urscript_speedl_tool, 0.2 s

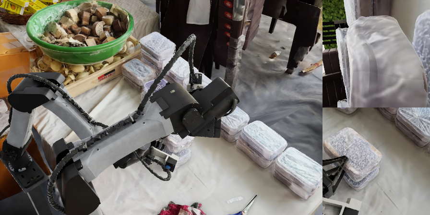R 78 599 588, 7 71 70, 99 0 -10, 93. L 10 812 715, 67 31 67, -24 95 -20, 40. Camera 917, 0 68 73, 100 0 0

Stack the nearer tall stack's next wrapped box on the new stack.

speedl(in_tool([0.000, 0.000, 0.000, 0.00, 0.00, 0.00]), a=5) # right
rq_move(0) # right
speedl(in_tool([-0.001, 0.038, 0.002, 0.00, 0.00, 0.00]), a=5) # left
rq_move(164) # left
